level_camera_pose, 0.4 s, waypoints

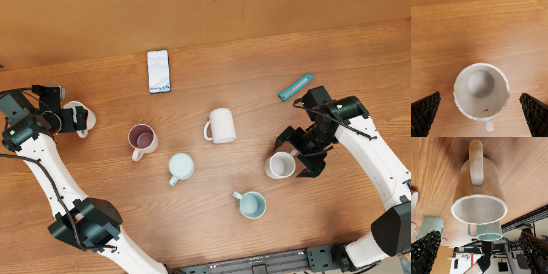R 234 813 100, -36 86 -35, 68 -1 -73, 94. L -408 830 242, 0 88 48, 100 -2 4, 97. Camera 957, 0 98 20, 100 0 0
R559703275464586465568499427094 L398708311500588548600498504097

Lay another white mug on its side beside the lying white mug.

R557716274464587465568499427094 L398706311499587549600499504097
